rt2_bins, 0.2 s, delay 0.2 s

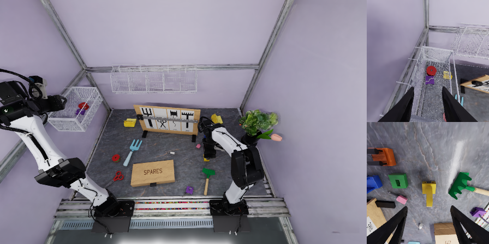R 287 -214 84, 1 2 -100, -100 0 -1, 78. L 388 525 438, 85 15 -50, 17 -99 -1, 50. Camera -120 -66 886, 63 0 -77, -1 -100 -1

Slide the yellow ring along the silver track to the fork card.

0 128 128 126 128 128 128 42 128 128 128 128 128 128 119
